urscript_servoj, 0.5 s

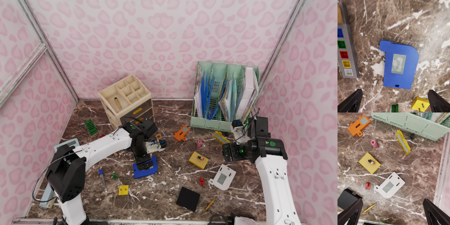R joints -6 66 68 -67 -7 -16, 259 -316 222, 42 7 -90, 17 -99 1, 96. L joints -38 107 82 -60 1 30, 284 73 97, 6 -6 -100, -93 -36 -3, 96. Camera -103 -57 912, 63 2 -77, 1 -100 -1
servoj([-0.1127, 1.1537, 1.1806, -1.1654, -0.1171, -0.2706]) # right
rq_move(0) # right
servoj([-0.6700, 1.8641, 1.4349, -1.0501, 0.0102, 0.5222]) # left
rq_move(0) # left

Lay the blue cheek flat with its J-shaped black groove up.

servoj([-0.7176, 1.9698, 1.4726, -1.0668, 0.0000, 0.5883]) # left
